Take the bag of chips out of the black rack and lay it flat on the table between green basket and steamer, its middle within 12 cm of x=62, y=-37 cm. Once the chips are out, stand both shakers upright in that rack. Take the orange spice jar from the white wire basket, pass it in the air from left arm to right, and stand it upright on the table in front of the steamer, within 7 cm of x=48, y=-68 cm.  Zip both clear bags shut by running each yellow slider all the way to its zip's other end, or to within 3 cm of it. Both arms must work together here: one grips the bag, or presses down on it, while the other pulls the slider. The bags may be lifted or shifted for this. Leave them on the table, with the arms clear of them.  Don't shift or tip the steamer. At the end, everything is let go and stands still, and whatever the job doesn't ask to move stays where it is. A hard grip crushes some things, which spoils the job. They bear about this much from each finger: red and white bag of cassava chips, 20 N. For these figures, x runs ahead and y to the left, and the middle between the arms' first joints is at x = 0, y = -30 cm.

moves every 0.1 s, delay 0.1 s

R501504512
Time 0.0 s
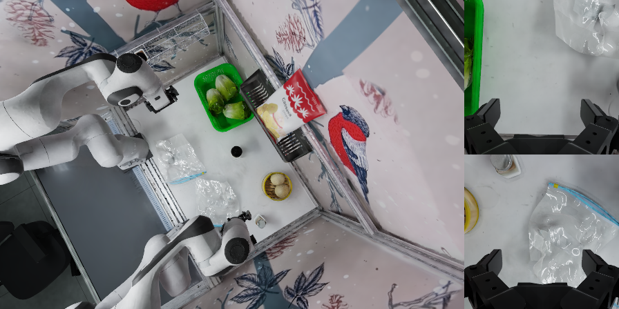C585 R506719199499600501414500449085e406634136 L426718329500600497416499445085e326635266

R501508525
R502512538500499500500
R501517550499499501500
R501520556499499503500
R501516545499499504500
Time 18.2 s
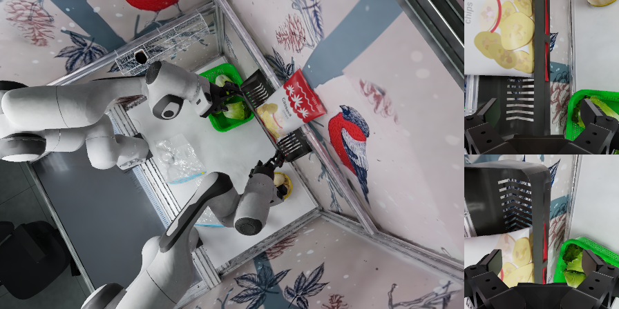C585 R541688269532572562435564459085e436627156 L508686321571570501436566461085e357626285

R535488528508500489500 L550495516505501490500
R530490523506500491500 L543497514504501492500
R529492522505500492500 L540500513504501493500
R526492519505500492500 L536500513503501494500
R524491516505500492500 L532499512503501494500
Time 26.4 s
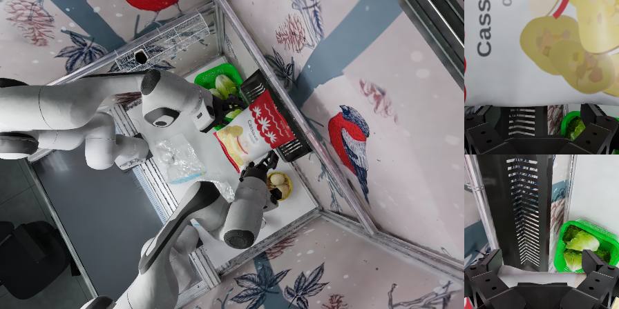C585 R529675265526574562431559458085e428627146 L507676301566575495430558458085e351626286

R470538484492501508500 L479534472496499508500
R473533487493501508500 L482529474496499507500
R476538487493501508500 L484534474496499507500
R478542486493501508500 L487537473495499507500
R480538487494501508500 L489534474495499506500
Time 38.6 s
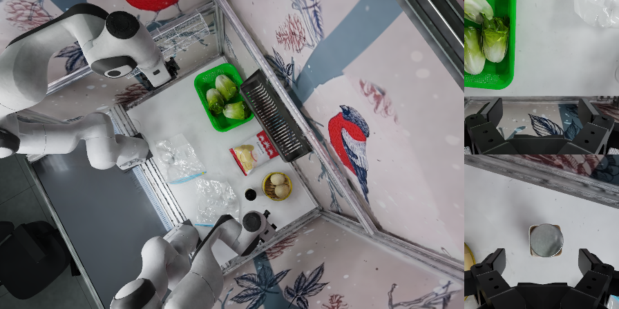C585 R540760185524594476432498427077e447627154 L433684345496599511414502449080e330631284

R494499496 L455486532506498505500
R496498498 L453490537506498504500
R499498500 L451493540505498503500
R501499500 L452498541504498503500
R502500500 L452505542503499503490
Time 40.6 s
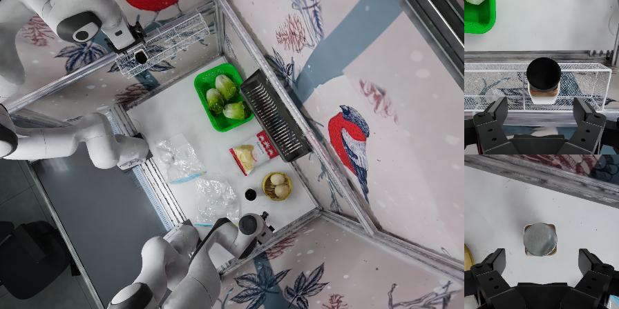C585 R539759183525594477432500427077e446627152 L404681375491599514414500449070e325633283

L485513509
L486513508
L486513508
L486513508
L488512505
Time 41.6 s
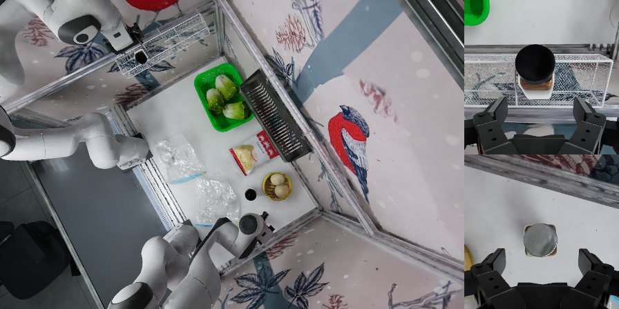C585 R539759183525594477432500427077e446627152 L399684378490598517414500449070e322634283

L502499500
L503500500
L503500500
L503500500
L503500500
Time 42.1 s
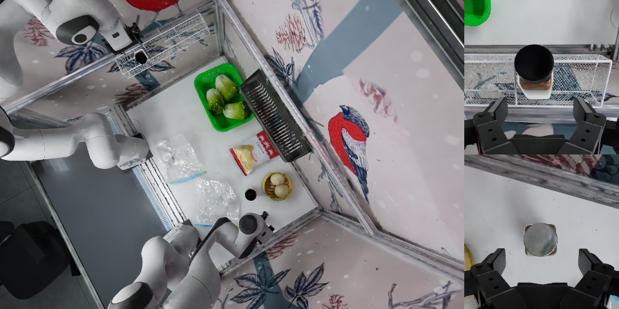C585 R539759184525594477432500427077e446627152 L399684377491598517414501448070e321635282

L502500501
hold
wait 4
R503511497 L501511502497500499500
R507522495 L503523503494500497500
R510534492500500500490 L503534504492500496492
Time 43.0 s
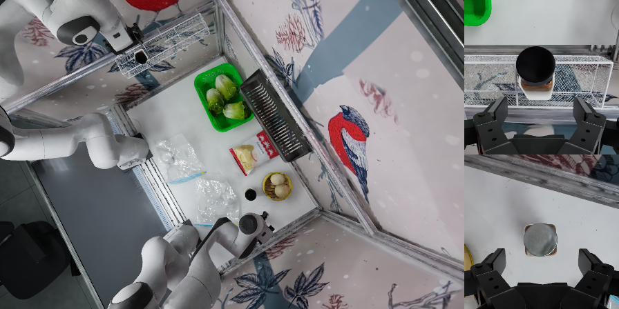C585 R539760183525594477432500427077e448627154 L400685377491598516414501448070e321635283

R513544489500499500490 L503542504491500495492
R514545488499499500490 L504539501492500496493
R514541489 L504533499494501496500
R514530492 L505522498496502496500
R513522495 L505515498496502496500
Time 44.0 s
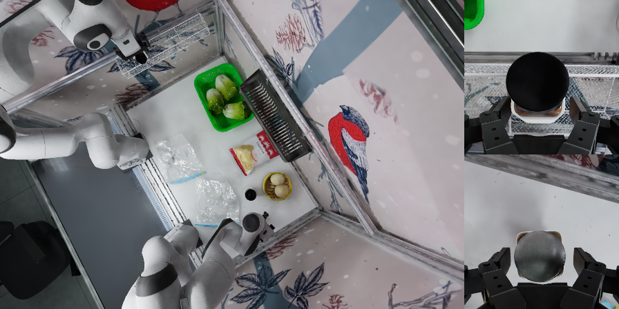C585 R542774181524594476432499427067e459630163 L400699379492599511415499447062e322634285

R505505496 L503503499497501497500
R504505497500500500460 L502503499497501497460
R502503499500500500460 L502502499498501498460
R501502501500500500460 L501501500499501499460
R500500502500500500460 L501501500499501500460
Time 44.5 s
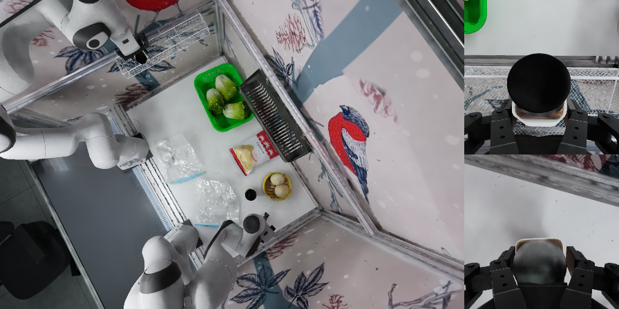C585 R544775179525594477432500427045e461631164 L400700379495599509415500448041e322634285

R499500501500500500460 L500501500499501500460
R499500501500500500460 L500501500499500500460
R499500501500500500460 L500501500500500500460
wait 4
R499486501 L502489497
R499473501 L504478493
R499450502 L506465490
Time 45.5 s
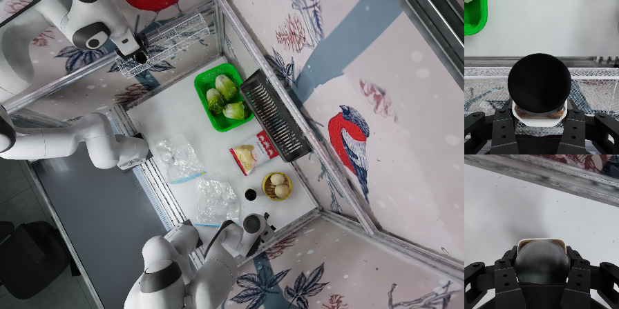C585 R544775179525594476432500427045e459630162 L401700379496600509415501448041e322634285

R498428502 L507453487
R495415511501495501490 L509447484
R492431512502495501490 L505457489
R487434518503492502490 L507459487
R483447525503489503490 L512470483
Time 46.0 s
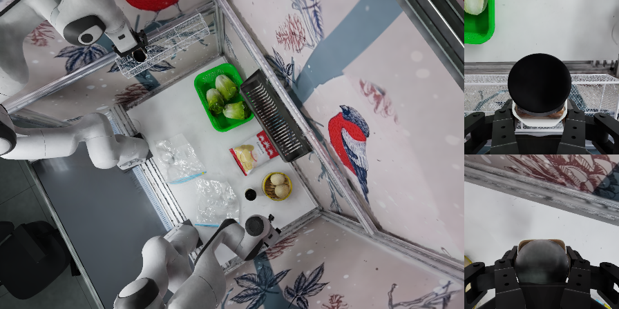C585 R547753181529592475434501425045e447627153 L405688374496600509414501450041e323634284

R481454531502486504490 L518476477
R482457536502485504490 L523480473501497501490
R484467528502488504490 L518484479501497502490
R486467528501487504490 L521486477501497501490
R486466529501486504490 L523487474501497501490
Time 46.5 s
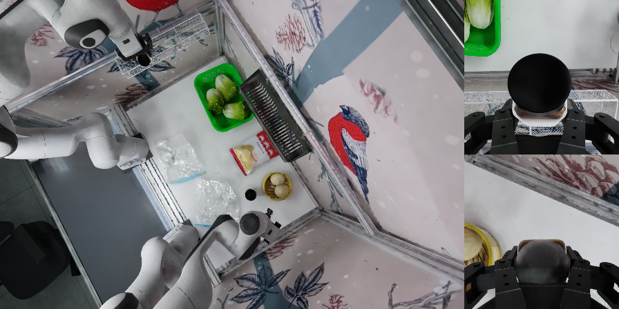C585 R544740192532592480445501417045e438627146 L413685366496600508413500451041e325633283

R486462533501484505490 L528487470501497500490
R486467528502487504490 L522487475501497501490
R485465529502487504490 L523490474500497500490
R484464530502486504490 L525492473499497499490
R483461533501484505490 L529494471499496498490
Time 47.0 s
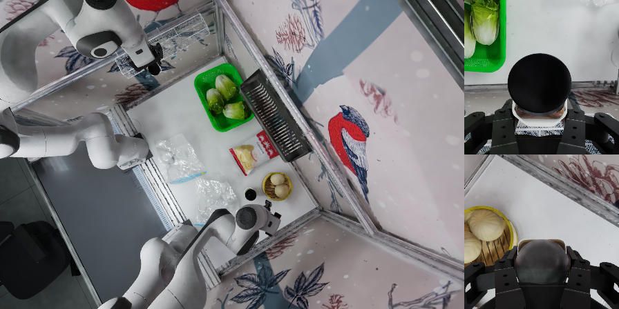C585 R543731203535592484458500409045e436627144 L423686356496600505413499451041e329631284

R485466527501486505490 L523492477500497499490
R485465528501486505490 L525495477500497498490
R484464529501485505490 L527497477498497497490
R483461532501483505490 L531499474497497496490
R484467526502486505490 L524498479498497497490
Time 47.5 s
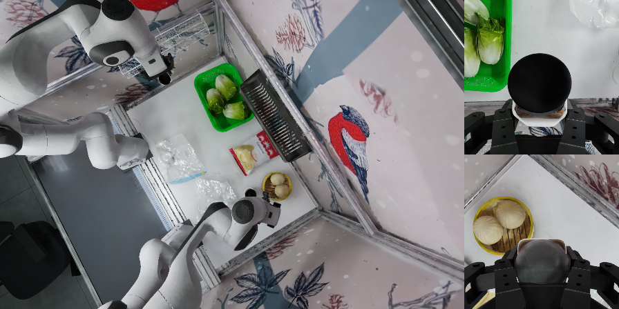C585 R541720214537592489473499404045e436627143 L434689348498600500413498450041e333630285

R483466527502486505490 L522498480499497497490
R483465528502485505490 L521498480499497497490
R482462532501483505490 L523498478498498496490
R483467526501486505490 L517496481499498497490
R483465527501485505490 L515495483500498497490
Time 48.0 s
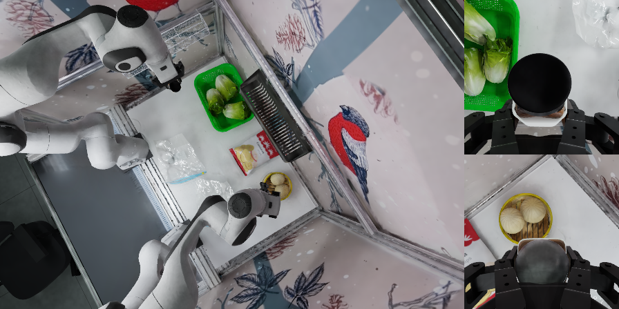C585 R539710225538592495488499401045e436627143 L443693341501600495414498450041e337629287

R484465528501484505490 L513495484500498498490
R484462532501483505490 L514495483499498497490
R485469526501486505490 L511493486500498498490
R485468528500485505490 L509492488501498498490
R486468531500484505490 L507491489501498498490
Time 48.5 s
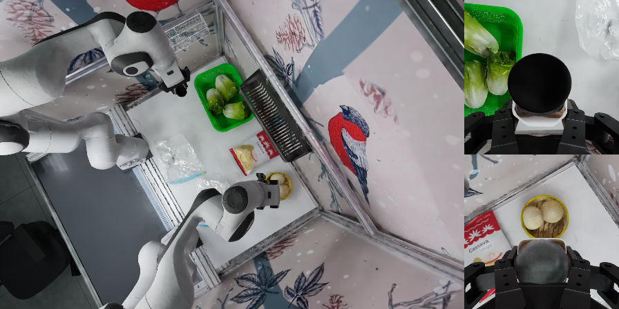C585 R537699235539592500502499400045e437627144 L448695338503600492414498450041e339628287

R486465535500482506490 L506491489501498498490
R488471530500485506490 L505490490501498498490
R488470531500485505490 L503490492501498498490
R488469532499484505490 L501489493502498499490
R487466536499482505490 L500489494502498499490
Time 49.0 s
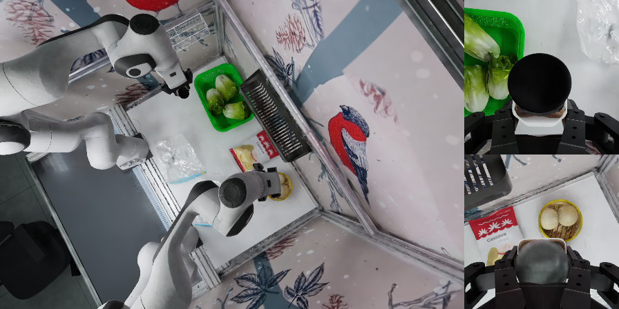C585 R535689246538592506518499402045e439627147 L449696336503600491414498450041e340628288

R488471530500485505490 L500488494502498499490
R488469531500485505490 L500488494502498499490
R488467532500484505490 L499488494
R487464535500482506490 L498489496
R488469529500485505490 L496491498
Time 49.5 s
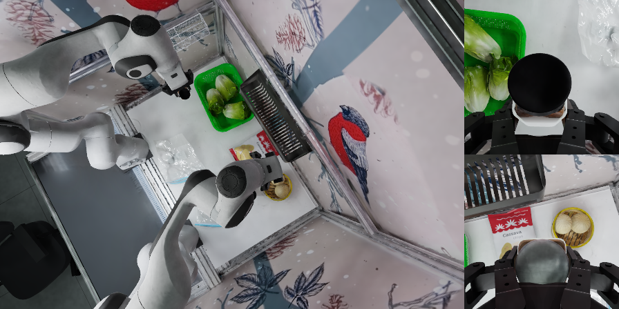C585 R533679257536592511533498405045e441627152 L451694335504600491415499448041e340628288

R491470533500484505490 L494494500
R494472536500483505490 L493497501
R495474538500483505490 L493499502
R502479542500484505490 L495502502
R508485545500485505490 L497503501
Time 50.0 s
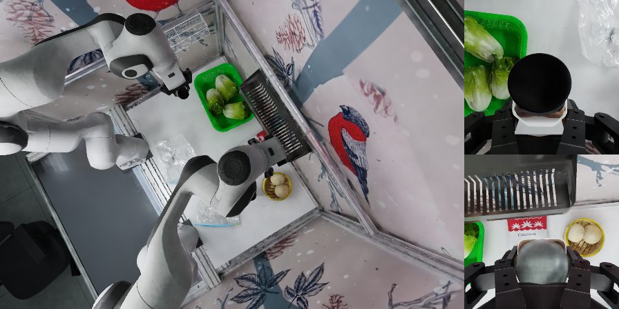C585 R533672269534593516546498411045e444627161 L450692335505600492415500448041e338629287

R512490544500487504490 L499504501
R517495544500488504490 L500504500
R520498543500489504490 L500502500
R521499541500489504490
R518496532500490504490
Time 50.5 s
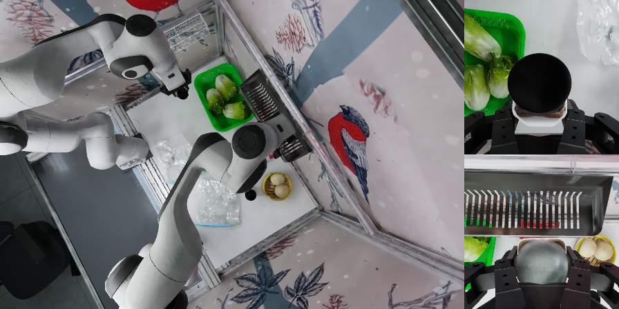C585 R540673284532593518554497416045e450631176 L449693334504600493414500448041e338629287

R516494528501491504490
R513492524501492504490
R510490520502492504490
R508489518502492504490
R505489515502492504490
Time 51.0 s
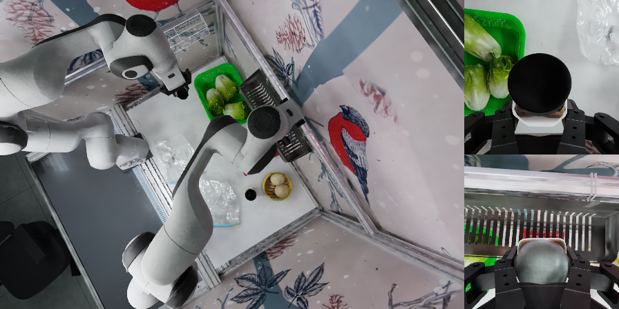C585 R547676293531593518557496418045e455636187 L449693334504600493414500448041e338629287

R503489512502493504490
R502489511502493504490
R501488510502493504490
R500488510502493504490
R500488510502493504490
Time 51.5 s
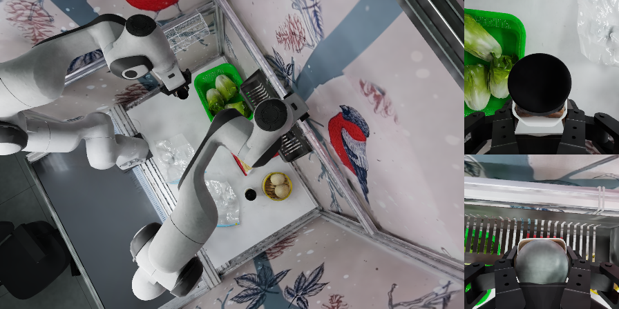C585 R550677297531594518559496419045e458639192 L449693335504600493414500448041e338629287

R499488508503493504490
R497488505503494504490
R495487503503494504490
R494487501503494504490
R493486501503494504490
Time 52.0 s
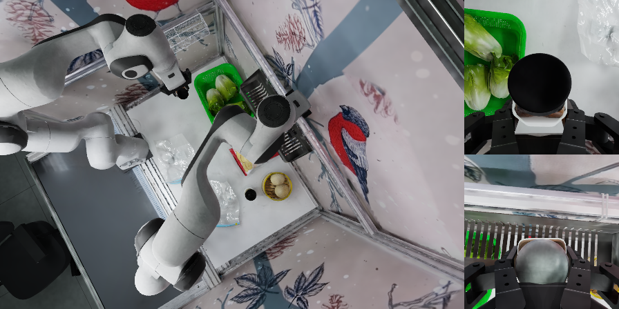C585 R551678299531594518559496419045e460640194 L449693335504600493415500448041e338629287

R493486501503494504490
R494488500502494503490
R495491500501496502490
R496496500
R497499500
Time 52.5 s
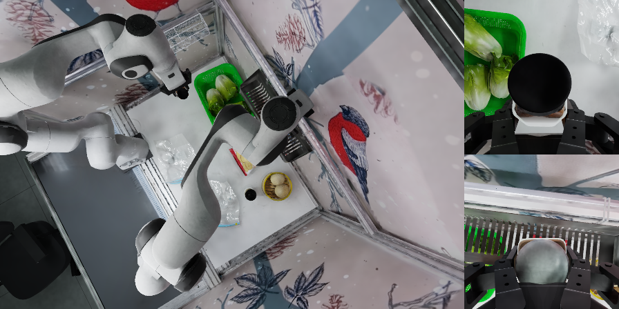C585 R550674299527594521563500422045e460640194 L449693335504600493415500448041e338629287

R498501500
R499502499
R500502499
R500501499
R500501499
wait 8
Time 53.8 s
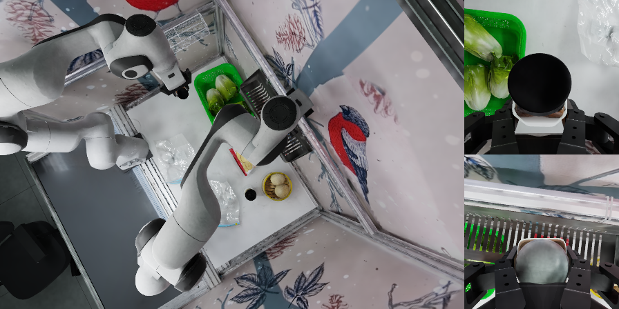C585 R549674299526594521563500423045e460640194 L449693335504600493414500448041e338629288

hold
R500510499
R500521499
R500533499
R499540499
R497541499
R496539498
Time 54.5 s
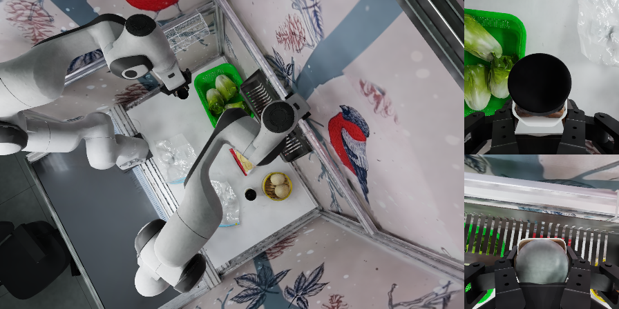C585 R550685300526594521563500423045e460640193 L449693335504600493414500448041e338629288

R496530498
R496522498
R496514498
R497509498
R497504499501501498527
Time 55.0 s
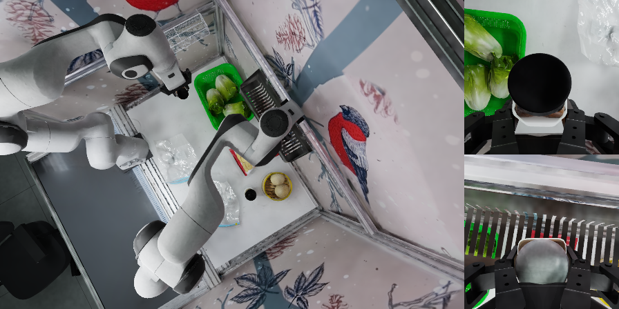C585 R550696299525594521564500423045e459639192 L449693335504600493414500448041e338629288

R498501499500501498527
R498501499500501499527
R498501499500501499522
R498502499499501499509
R498503499
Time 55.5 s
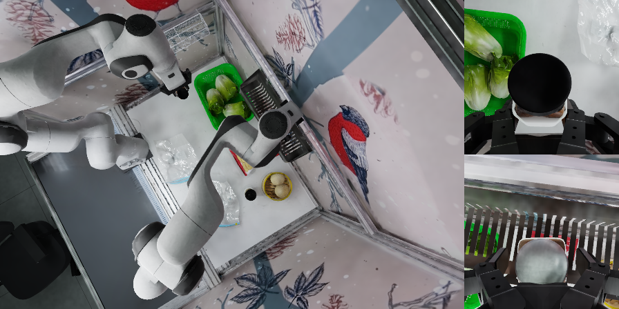C585 R550695299525594522564501423072e459639192 L449693335504600493414500448041e338629288

R499503499
hold
hold
hold
hold
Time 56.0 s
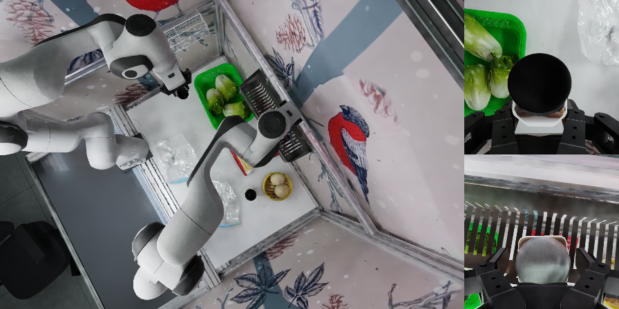C585 R549696299526594521563500423072e459639191 L449693335504600493414500448041e338629288

hold
R497486499
R494473497
R490459494
R487448492
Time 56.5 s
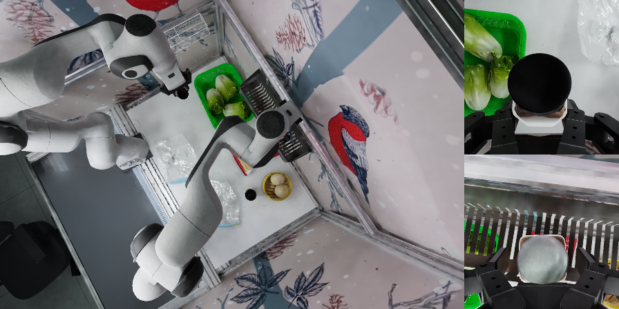C585 R548691298527594522563500423072e458638190 L449693335504600493414500448041e338629288

R483455483
R480466476
R477485468499500501513
R474500461499500501513
R471509455499500501513
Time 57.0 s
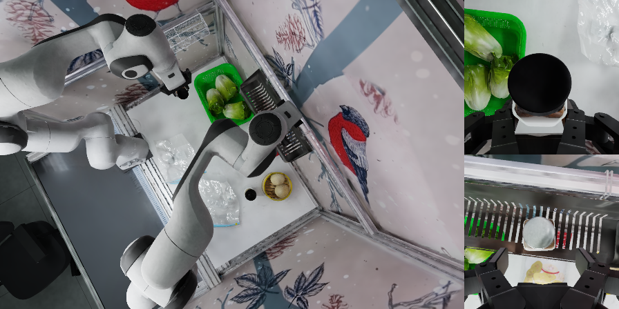C585 R542678290528594522563499422083e453633181 L449693335504600493414500448041e338629288

R476510465
R477514465
R479517465
R480521462
R482527460
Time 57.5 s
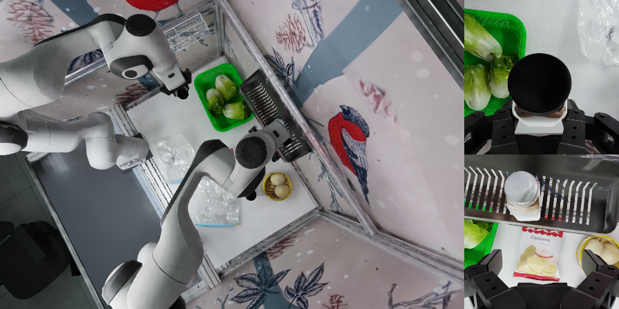C585 R535683277527594521563499422084e447628167 L449693335504600493414500448041e338629288

R484530459501501501500
R487532459
R493524468
R496525468
R497526468500502500500
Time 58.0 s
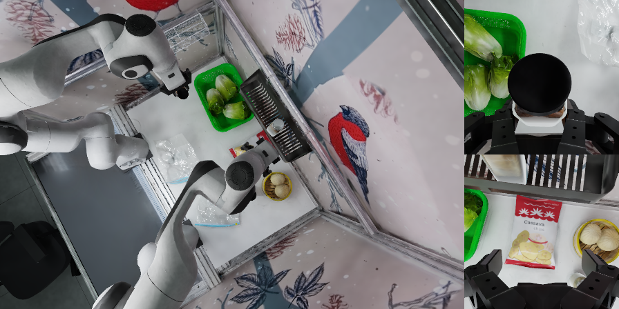C585 R529694265526594521563500422084e442627156 L449693335504600493414500448041e338629288

R498530466
R499525471
R498526470501502500500
R498526468
R498529465501503500500
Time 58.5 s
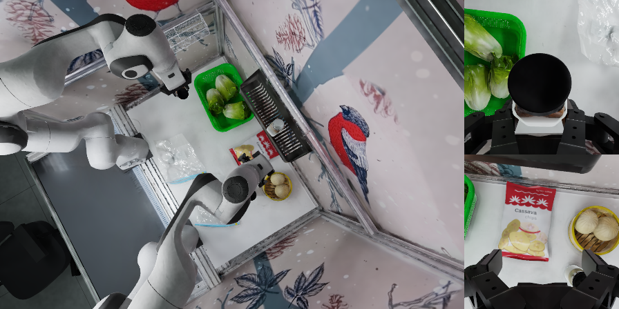C585 R527705255527594520562499421084e439627149 L449693335504600493414500448041e338629288

R499523469
R499524468
R499525468
R499528465501503499500
R500523470501503499500
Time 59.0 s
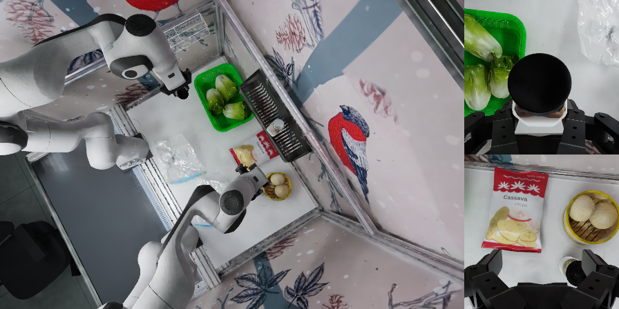C585 R525716244527594520561499421084e436627143 L449693335504600493414500448041e338629288

R499524469501503500500
R499524468
R500527465501503500500
R501522469
R501523468
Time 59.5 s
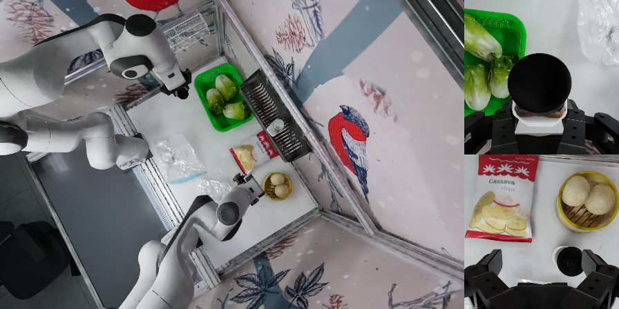C585 R522728234527594519559499419084e434628139 L449693335504600493414500448041e338629288

R501524467
R501527465501503499500
R502522470
R502524470
R504524473
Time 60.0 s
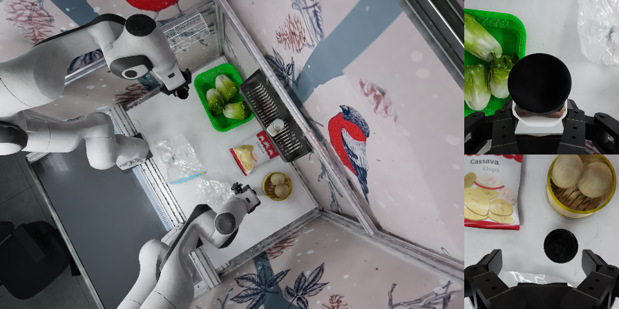C585 R520739224528594519558499419084e432628137 L449693335504600493414500448041e338629288

R505524474
R507519478
R511518485
R514516492500502500500
R517516495
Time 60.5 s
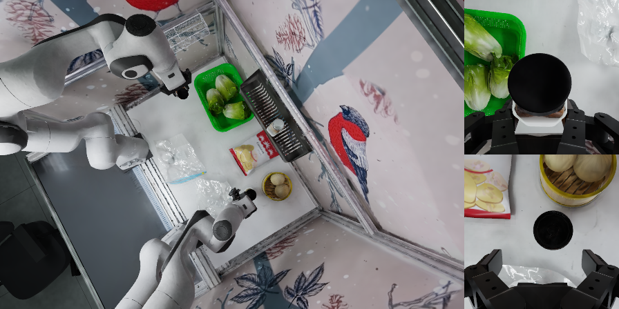C585 R518746218528594521557501418084e432628137 L449693335504600493414500448041e338629288

R519517496
R520516496
R519515496
R519514496
R520513496
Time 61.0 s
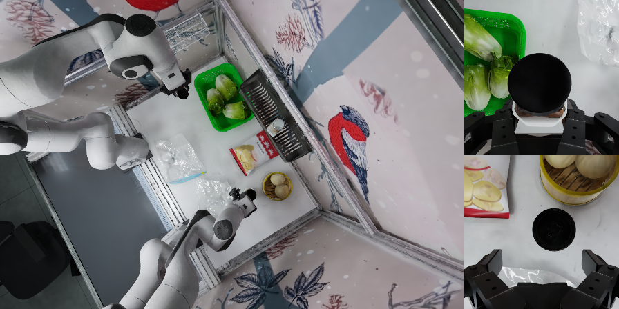C585 R518751219527594521557502418084e435628141 L449693335504600493414500448041e338629288

R520512496
R519509495
R519506495
R519504495
R519502496
